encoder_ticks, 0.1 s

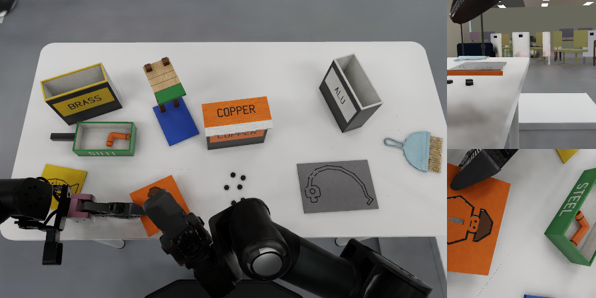R joints -20 -15 58 -125 -78 63 -71, 285 131 104, 49 42 -76, 64 -77 0, 0. L joints -36 57 -69 -67 -94 -49 70, 296 192 53, -1 -99 -15, 0 15 -99, 4. Camera 145 8 848, 37 -1 -93, 0 -100 1
1815,1880,2710,628,1155,2766,1237,0,1636,2699,1261,1284,983,1485,2839,4

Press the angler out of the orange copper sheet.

1807,1885,2727,660,1200,2746,1281,0,1636,2699,1261,1284,983,1485,2839,0
